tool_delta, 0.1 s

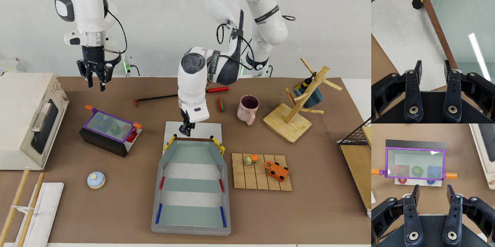R -336 669 645, -12 93 -34, -94 0 34, 50. L 27 781 520, 0 100 0, -46 0 -89, 38. Camera 886, 1 82 58, 100 -1 0

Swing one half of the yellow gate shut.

R539482470492498489499 L500500500500501500499
